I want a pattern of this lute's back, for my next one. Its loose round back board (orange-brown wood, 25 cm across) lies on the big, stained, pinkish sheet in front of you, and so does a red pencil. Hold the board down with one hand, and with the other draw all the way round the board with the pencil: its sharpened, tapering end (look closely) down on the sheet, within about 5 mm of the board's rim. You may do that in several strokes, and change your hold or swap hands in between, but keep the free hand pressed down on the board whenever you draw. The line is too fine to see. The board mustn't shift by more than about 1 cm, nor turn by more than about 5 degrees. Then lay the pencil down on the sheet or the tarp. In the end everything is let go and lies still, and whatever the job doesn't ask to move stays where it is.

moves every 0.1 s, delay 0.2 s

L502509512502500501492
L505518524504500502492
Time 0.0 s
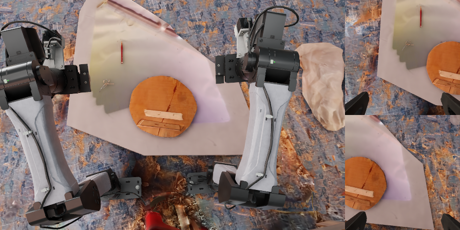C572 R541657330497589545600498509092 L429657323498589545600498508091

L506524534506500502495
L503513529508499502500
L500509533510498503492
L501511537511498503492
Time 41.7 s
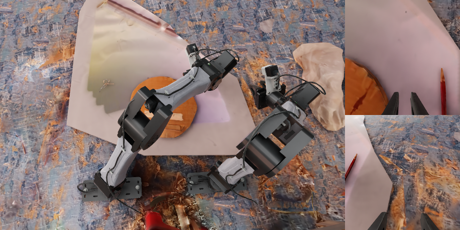C572 R572714347470557577593501536041 L512718355480586546594503535014

R473498511498504495500 L476478468478491478500
R473496513499505495500 L478479467479491478500
R472496514500505495500 L479479467479490478500
R469496516501506495500 L481479466480490477493
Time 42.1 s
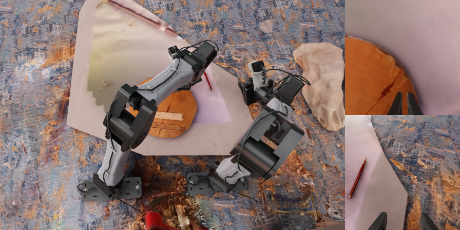C572 R561715350469560574592501539041 L502718349490596524590499544008

R468495517502507495500 L482478466481490476493
R467494519504508496500 L483477467482490476500
R469493520505509496500 L486476469484490477500
R481491517506509496500 L494475475488494481500
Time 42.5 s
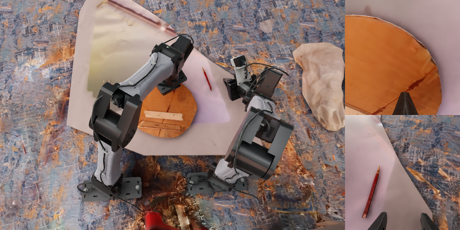C572 R547717354468562571591501540041 L492719343504600504583495556000

R482491518507510497500 L496475475489494481500
R482493518507510498500 L496475477491495481500
R480495517507509499500 L494475477491494482500
R487497514506508499500 L496474482494495486500
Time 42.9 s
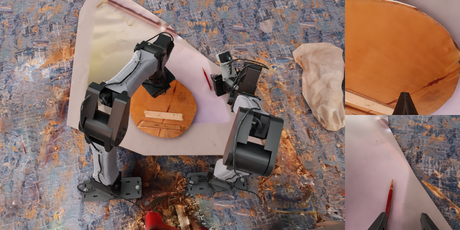C572 R537717359470561573592498539041 L487720338518598492577492563000

R496505510505509500500 L500474484495496487500
R500509508505509500500 L502475484496497487500
R499511507505507500500 L500475483496497487500
R498508507506506500500 L499475485496497488500
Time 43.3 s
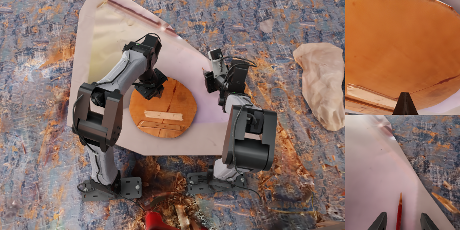C572 R532719362471559575593499536041 L484720336526596486573490568000

R500503508507506499500 L501474487497497489500
R500500508507506499500 L503474487498498490500
R499500507507506499500 L503475487498498491500
R499501506506505500500 L502475487498498491500
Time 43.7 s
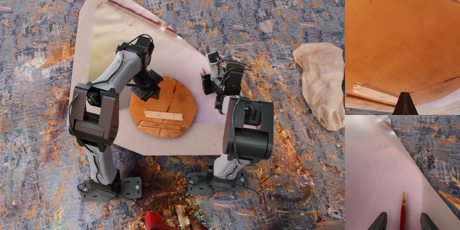C572 R530723363472558577594499535041 L482720334532593484570489571000

R499502505506505500500 L501475488498497491500
R501500505505505499500 L502475488498498492500
R502497504505505499500 L504474489499498492500
R503494504505505499500 L506474490500499493500
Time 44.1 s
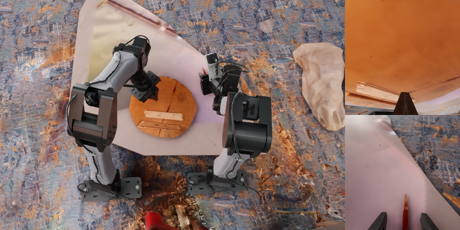C572 R529725363471557577594500535041 L480720333534592482568489572000

R504495503504505499500 L506475490500499493500
R503497502503505498500 L505475491500499494500
R503497502503505498500 L505475491500499494500
R503497502503504499500 L504478493500499495500
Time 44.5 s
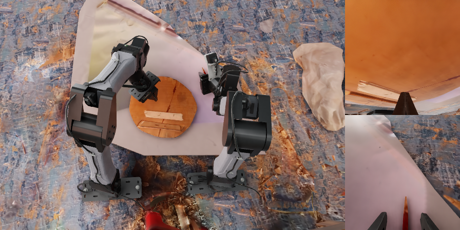C572 R529725364473555579594499533041 L481718332537591482568487573000

R503496502503503499500 L503485495500500497500
R502496502 L501494497
R501498501 L501499500
L500499502
